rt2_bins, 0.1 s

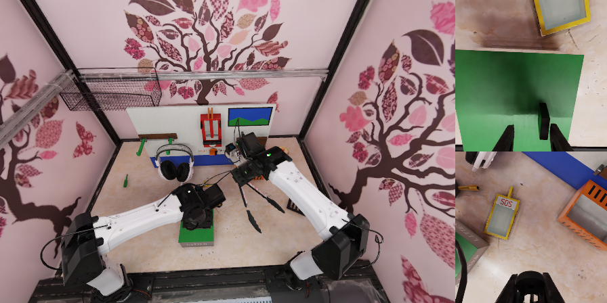R 320 -120 225, 38 29 -88, 59 -81 -1, 24. L 189 30 110, 15 -1 -99, 3 -100 1, 33. Camera -73 -51 817, 66 -4 -75, -5 -100 1

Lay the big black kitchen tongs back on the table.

0 130 130 113 122 136 127 255 134 142 133 126 121 123 161
